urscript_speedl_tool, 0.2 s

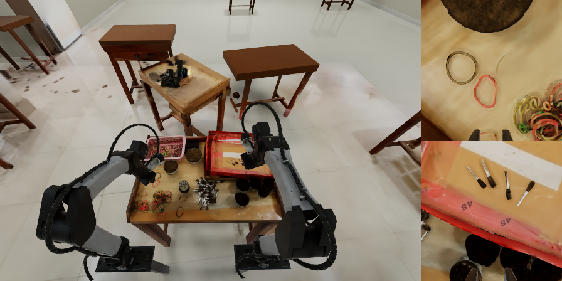R 162 631 404, -12 93 33, 95 1 32, 22. L -288 742 385, 12 98 17, 78 1 -63, 19. Camera 816, 0 76 65, 100 0 0

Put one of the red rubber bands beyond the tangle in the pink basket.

speedl(in_tool([0.000, 0.000, 0.000, 0.00, 0.00, 0.00]), a=5) # right
rq_move(195) # right
speedl(in_tool([-0.001, 0.010, 0.048, -0.08, -0.09, 0.21]), a=5) # left
rq_move(203) # left
